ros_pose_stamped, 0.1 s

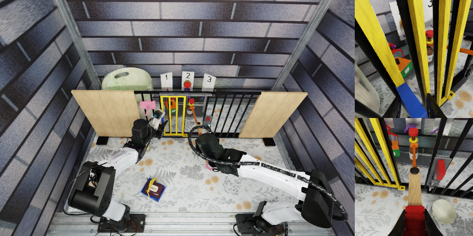R 319 -54 214, 87 12 -48, 14 -99 0, 23. L 424 134 204, 84 -51 -20, -54 -82 -18, 34. Camera -128 70 886, 64 -1 -77, 0 -100 1
right_pose: {position: {x: 0.3193, y: -0.0542, z: 0.2140}, orientation: {x: -0.857, y: -0.062, z: -0.510, w: 0.036}}
right_gripper: {position: 0.0230}
left_pose: {position: {x: 0.4243, y: 0.1344, z: 0.2039}, orientation: {x: 0.725, y: -0.278, z: 0.620, w: 0.114}}
left_gripper: {position: 0.0340}

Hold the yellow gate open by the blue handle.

right_pose: {position: {x: 0.3285, y: -0.0398, z: 0.2152}, orientation: {x: -0.857, y: -0.064, z: -0.510, w: 0.037}}
right_gripper: {position: 0.0000}
left_pose: {position: {x: 0.4222, y: 0.1489, z: 0.2060}, orientation: {x: 0.726, y: -0.268, z: 0.626, w: 0.092}}
left_gripper: {position: 0.0325}
